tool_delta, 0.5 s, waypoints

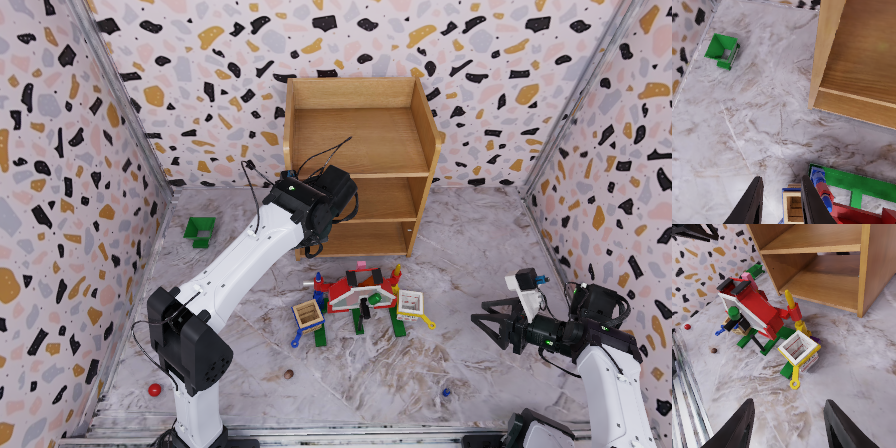R 307 695 353, -74 40 54, 66 34 67, 50. L -84 623 493, -31 80 52, 93 13 35, 26. Camera 883, 1 77 64, 100 -2 0

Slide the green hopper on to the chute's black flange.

R500500500500500500501 L594373618497479471499
